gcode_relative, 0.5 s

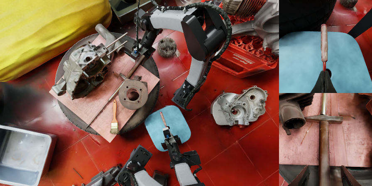R 310 -208 269, 0 63 -77, 100 1 0, 55. L -50 0 164, 53 -52 -67, -55 -81 20, 4. Camera 150 0 971, 7 -10 -99, -80 -60 0

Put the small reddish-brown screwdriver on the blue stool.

T1 G91 G1 X-0.7 Y0.9 Z0.2 A0.3 B0.2 C0.1 S55.3
T2 G91 G1 X0.2 Y0.7 Z-1.4 A0.0 B0.0 C0.0 S0.0
